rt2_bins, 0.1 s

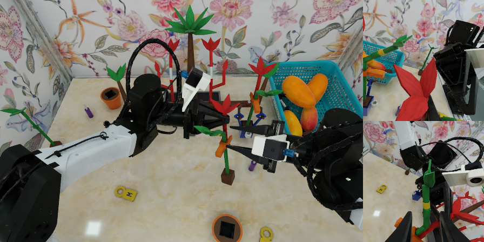R 265 -82 286, 28 96 -7, 78 -19 60, 32. L 323 -64 275, -10 -99 -2, -93 8 37, 9. Camera -2 -1 710, 59 7 -80, 4 -100 -5

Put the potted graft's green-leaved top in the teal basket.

0 128 136 128 128 129 129 168 128 128 128 128 128 128 255
